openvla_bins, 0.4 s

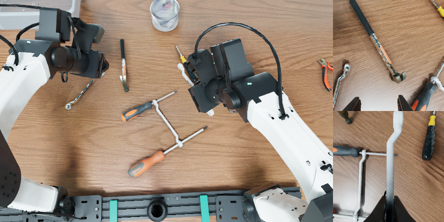R 78 -51 758, -38 -5 92, 81 -49 31, 8. L -177 -124 801, 38 -6 92, 91 23 -35, 33. Camera 841, -2 -34 -94

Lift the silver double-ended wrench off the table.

140 136 134 133 136 123 0 115 126 137 122 113 162 84
